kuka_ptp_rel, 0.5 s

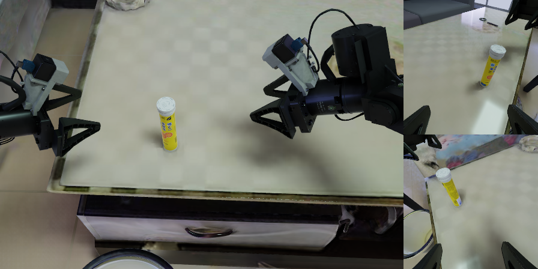R joints 34 95 70 -12 -30 -13, 338 -99 151, 29 81 -51, 91 -40 -12, 71. L joints -17 77 42 7 40 13, 326 218 137, 46 -81 -36, -85 -52 10, 92. Camera -120 0 718, 57 1 -82, 2 -100 0

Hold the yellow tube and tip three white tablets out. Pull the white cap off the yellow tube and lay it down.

R: PTP_REL {A1 2.71, A2 10.12, A3 7.00, A4 5.68, A5 -5.30, A6 -2.99}
R: GRIP(70.4)
L: PTP_REL {A1 -3.03, A2 10.26, A3 0.38, A4 15.31, A5 4.75, A6 -0.18}
